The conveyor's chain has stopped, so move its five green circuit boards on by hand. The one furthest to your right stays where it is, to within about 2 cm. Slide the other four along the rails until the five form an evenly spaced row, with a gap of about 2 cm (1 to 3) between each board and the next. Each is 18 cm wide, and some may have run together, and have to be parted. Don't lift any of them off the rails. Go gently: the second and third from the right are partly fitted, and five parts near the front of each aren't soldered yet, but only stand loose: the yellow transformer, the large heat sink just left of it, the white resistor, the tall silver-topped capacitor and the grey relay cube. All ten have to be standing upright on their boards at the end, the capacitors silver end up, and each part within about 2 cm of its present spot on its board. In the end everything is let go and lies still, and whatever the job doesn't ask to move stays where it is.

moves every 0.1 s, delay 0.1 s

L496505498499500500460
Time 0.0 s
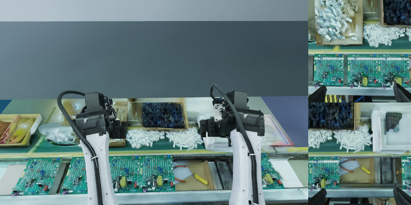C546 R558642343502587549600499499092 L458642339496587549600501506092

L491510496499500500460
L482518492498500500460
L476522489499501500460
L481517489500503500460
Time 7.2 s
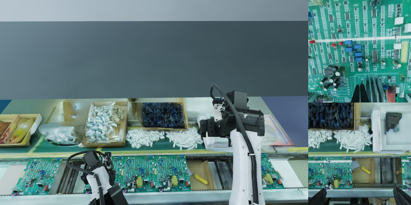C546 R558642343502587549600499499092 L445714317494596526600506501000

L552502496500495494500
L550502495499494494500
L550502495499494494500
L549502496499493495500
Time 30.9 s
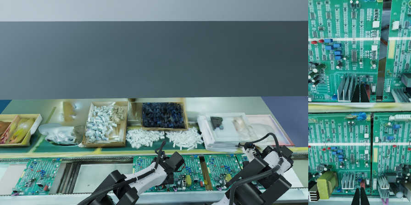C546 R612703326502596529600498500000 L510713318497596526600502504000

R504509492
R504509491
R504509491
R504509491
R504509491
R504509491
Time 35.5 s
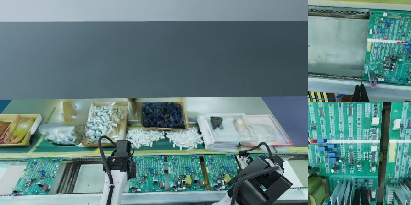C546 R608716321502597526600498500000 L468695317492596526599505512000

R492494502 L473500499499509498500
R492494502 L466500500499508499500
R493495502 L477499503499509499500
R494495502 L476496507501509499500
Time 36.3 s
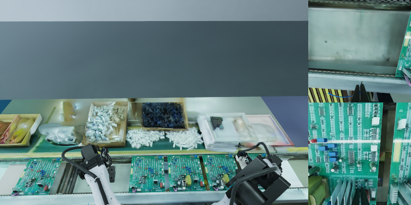C546 R607716321502597526600498500000 L446697313494598521599504510000

R496495502 L466490513504507500500
R496495502 L458490513504506501500
R496495502 L468490513505506501500
R495495502 L467490513505506501500
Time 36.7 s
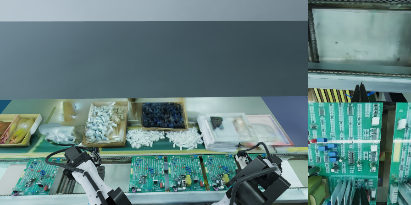C546 R607716321502597526600498500000 L434697313495598521600503508000

R497495502 L462491513505505500500
R498495502 L455491513504504501500
R499496502 L466492513504504501500
R500496502 L465492513505505501500
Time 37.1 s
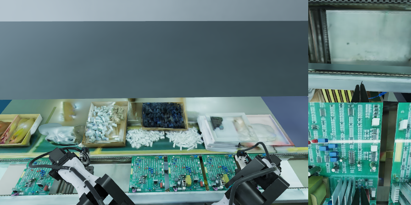C546 R606716321502597526600498500000 L423696312495598521600503508000

R500496502 L461492512505504501500
R500496502 L454492512504503501500
R500496502 L464493512504504501500
R500496502 L464493511504504501500
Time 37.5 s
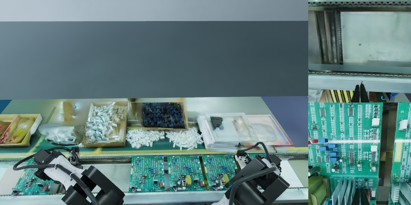C546 R606716322502597526600498500000 L411696313494597522600504507000

R500496502 L461493510504503500500
R501497502 L455494510504503500500
R501498501 L465496510503503500500
L466496510503503500500
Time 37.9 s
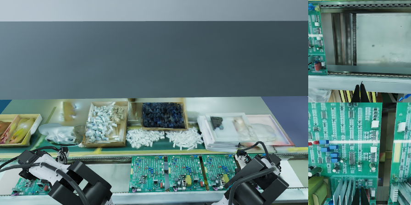C546 R606715322503596527600497500000 L398695313493597523600506506000

L462495510503503500500
L454496510504502500500
L464497509504502500500
L465498509504502500500
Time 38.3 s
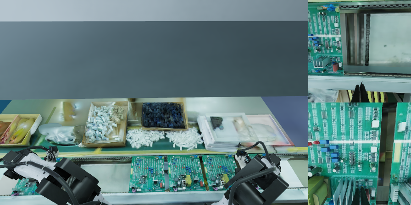C546 R606715322503596526600497500000 L386695313493597522600506506000

L462497510504502500500
L454497510504502500500
L465499509503502500500
L465500509503502500500
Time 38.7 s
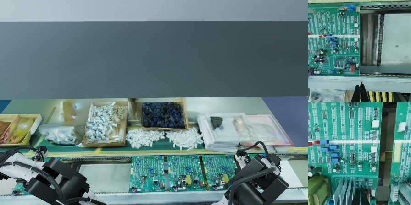C546 R606715322503596526600497500000 L374694313493597523600506506000

L462500509503502500500
L455501509504502501500
L464503508504502500500
L473510508504502500500
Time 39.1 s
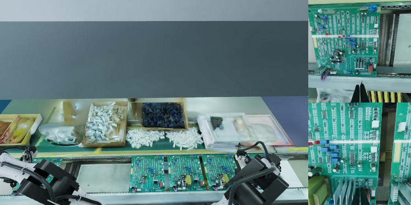C546 R606715322503596526600497500000 L362694312492597523600507505000

L479514510504502500500
L482517510503502499500
L485517508503501499500
L488515507503501499500
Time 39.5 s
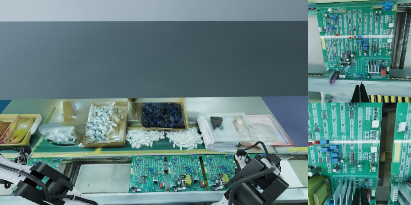C546 R606715322503596526600497500000 L355698313492597523600507504000

L491511507503501499500
L492509508503501500500
L494510508503501500500
L495512508503501499500
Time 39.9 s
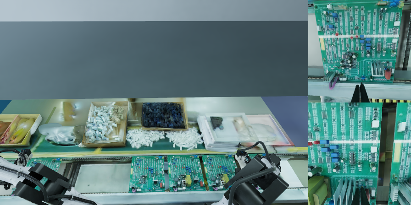C546 R606715322503596526600497500000 L354700312492597523600507504000

L498515507503501498500
L499518507503501498500
L500517507503501497500
L503514506502501496500
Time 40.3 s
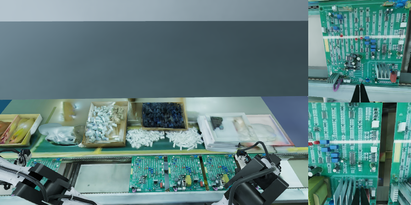C546 R606715322503596527600497500000 L352702313490597523599509504000

L502511506503500496500
L502512506503500496500
L502511506503500497500
L503511506502500496500
L503511506502501496500
L503510506502500497500
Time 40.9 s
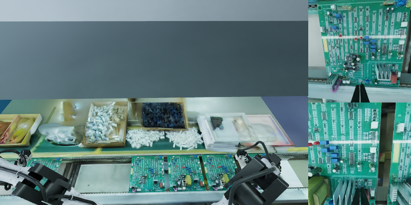C546 R606715322503596527600497500000 L352702313490597524599509504000

L501510507503500497500
L503510506502500496500
L502510506502501497500
L502510506502501497500
L502510506502500497500
L502510506502500497500
L502510506502500497500
L503510506502500497500
L503510506502500497500
L503510506502501497500
L502509506502501497500
L502508506502501497500
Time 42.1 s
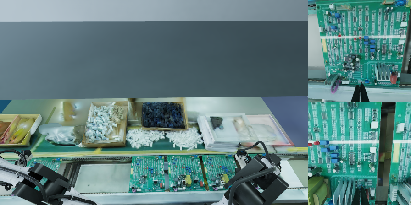C546 R606715322503596527600497500000 L352703313491597524600509504000

L502508506502500497500
L502507506502500497500
L501506506502500498500
L501506506502501498500
L502506506502501498500
R507497500 L501511505502500498500
R514494500 L501517505502500497500
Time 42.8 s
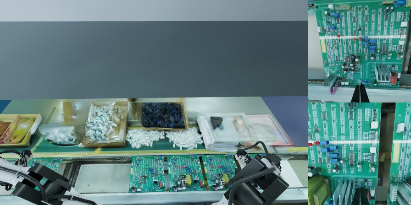C546 R606714322503596527600497500000 L352703313491597524600508504000

R515481501 L502525504502500497500
R512473499 L502530503502500497500
R506479499 L504528502502500496500
R505474502500498499540 L508522502502500494500
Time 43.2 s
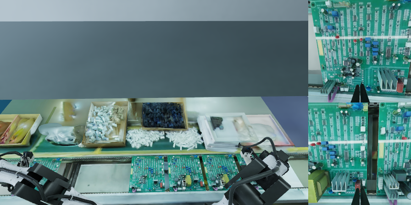C546 R610707323503596527600498498000 L352708313490597524600509504000

R502467502500498499540 L511519503502500493500
R504460505501498498540 L514519503502501493500
R505458507502499497540 L517516504502501492500
R503459508501499498540 L517511504502500493500
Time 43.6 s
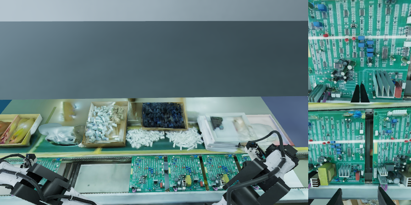C546 R611695323502597526600498499058 L354712312495597524600504504000

R502464509501499498524 L515505505502500495500
R502470510501499498508 L522502506502500496500
R501476508 L526496507503500498500
R500487506 L536490508503500499500
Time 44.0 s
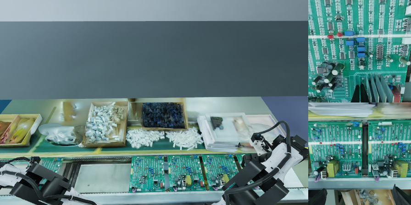C546 R612682325503596527600497499091 L360718311501597523600498504000

R500496504 L540484509503500501500
R499503502 L535485511503500501500
R498503502 L537487513503501501500
R498503502 L539490512503500501500
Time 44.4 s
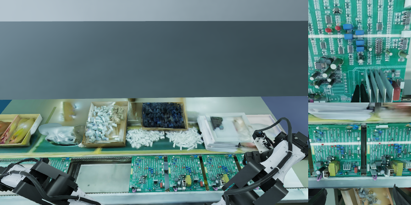C546 R612679326504596528600496499091 L371717310501597523600498505000

R499503502 L542490511
R499503502 L542490511
R499503502 L542490511
R499504502 L541492510
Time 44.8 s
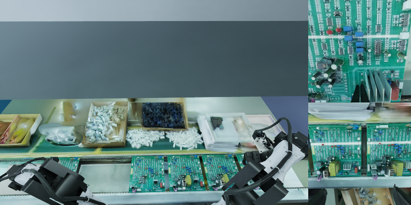C546 R612679326504596528600496499091 L384716311500597524600499505000

R499504501 L542492510
R499504501 L543493509
R499504500 L541493508
R499504500 L541494508
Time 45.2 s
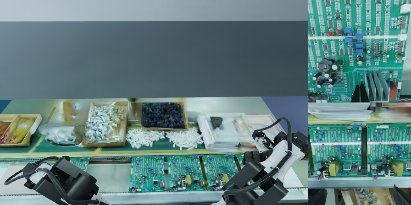C546 R612679326504596528600496499091 L398716312500597524600499504000

R499504500 L541495507
R499504500 L540495507
R499504500 L541495506
R499504500 L541496506
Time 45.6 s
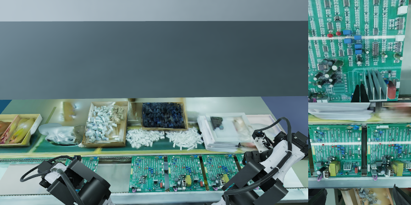C546 R612679326504596528600496499091 L411715313500597525600499504000

R499504500 L540496505
R499504500 L541496506
R499503500 L541497506
R500503500 L540497506
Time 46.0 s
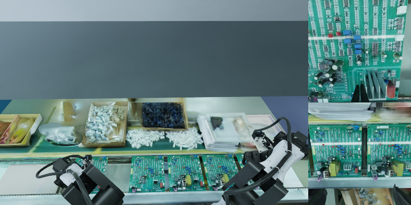C546 R611679326504596528600496499091 L424715313500597524600500503000

R500503500 L540497505
R501503499 L538498504
R501503499 L536498503
R501503499 L524499503500497499500
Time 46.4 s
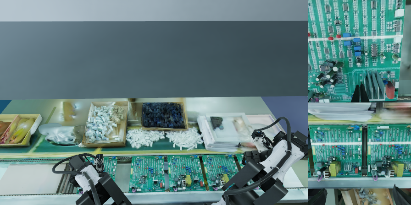C546 R611679326504596528600496500091 L437714314499597525600500502000

R501503499 L520499502500497499500
R501503499 L519500501
R501503499 L520500501
R501503499 L518500501
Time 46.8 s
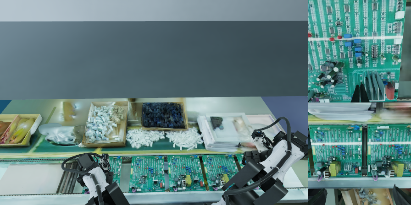C546 R611679326504596528600496500091 L443714315498597525600501503000

R501503500 L514500501
L513499501
L513499500
L514500500
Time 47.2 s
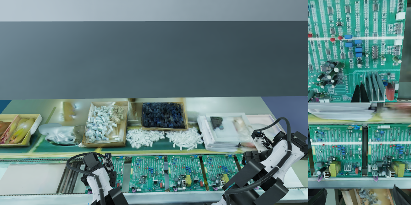C546 R611680327503596527600497500091 L446714315498597526600501504000

L513500500
L513500500
L510500500
L508500499
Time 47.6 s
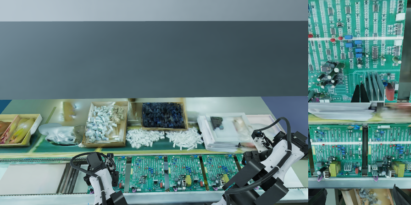C546 R611680326503596527600497500091 L449714315498597526600501504000

L506500499
L506500499
L506500500
L506500500
L506500500
L506500500
L506500500
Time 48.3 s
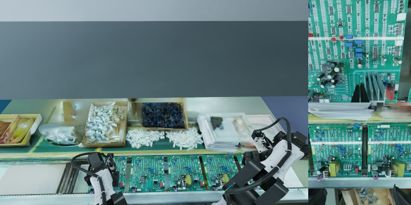C546 R611680326503596527600497500091 L449714315498597526600501505000

L504499500
L503499500
hold
hold
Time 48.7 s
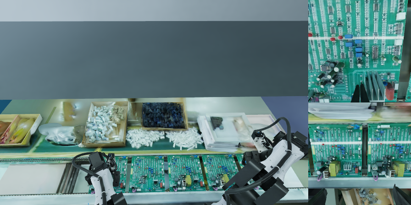C546 R611680326503596527600497500091 L450714315498597525600501505000

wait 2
L494496501
L486493501
L484476502
L482458507503501501500
L483440516506502503540
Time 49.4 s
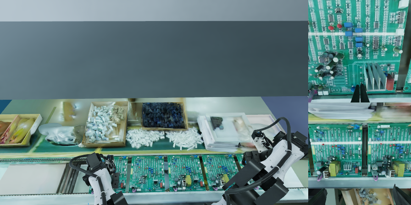C546 R611680326503596527600497500091 L450712311502598520600497506000

L484431520507502504540
L487429522507501504540
L488430523507501504540
L490444520506500504540
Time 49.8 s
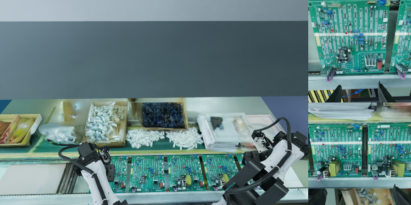C546 R611680326503596527600497500091 L448692314502598521600497505058

L492459518505500503525
L494478513503500502509
L494487509
L494491508
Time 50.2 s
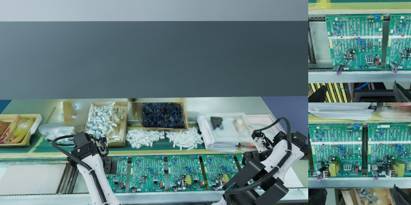C546 R611680326503596527600497500091 L447681317500597524600499504091

L494491508
L494491508
L494492507
L494492507
L494492507
L494492507
L494492507
L494492507
L495493506
L497496504
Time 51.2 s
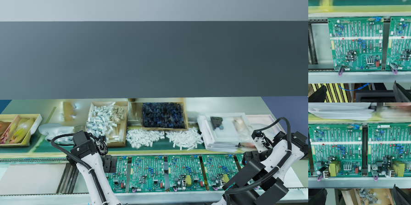C546 R611680326503596527600497500091 L446680318499597525600499504091

L498498502
L498499501
L498499501
L498499501
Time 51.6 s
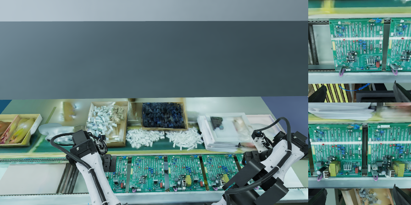C546 R611680326503596527600497500091 L446679319499597525600500504091

L498499501
L498499501
L498499501
hold
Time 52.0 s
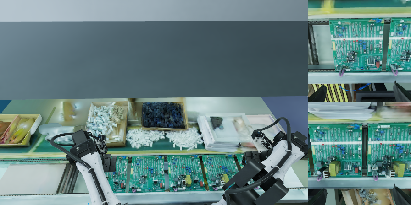C546 R611680326503596527600497500091 L446679319499597525600500504091

hold
hold
hold
hold
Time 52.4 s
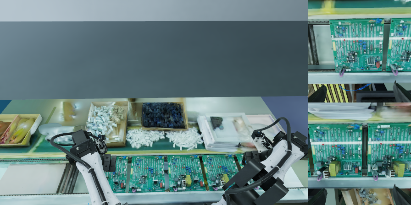C546 R611680326503596527600497500091 L445679319499597525600500504091

hold
hold
hold
hold
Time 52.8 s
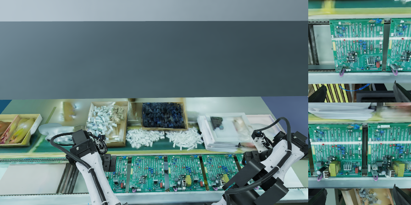C546 R611680326503596527600497500091 L445679319499597525600500504091

done
